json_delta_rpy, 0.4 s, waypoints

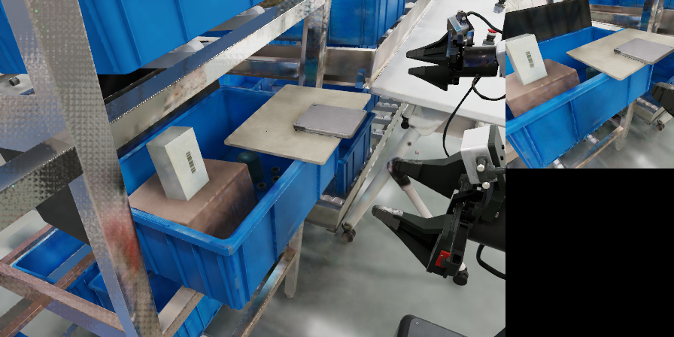R 304 -191 269, 97 9 -20, 10 64 76, 63. L 242 248 301, 100 0 0, 0 100 -1, 87. Camera 210 635 610, 38 -68 -62, -87 -49 0

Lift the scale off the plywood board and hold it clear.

{"right": {"position": {"x": 19.7, "y": 34.0, "z": -31.1}, "rotation": {"roll": 23.0, "pitch": 5.3, "yaw": -1.9}, "grip": 0.61}, "left": {"position": {"x": 0.0, "y": 0.1, "z": 0.0}}}
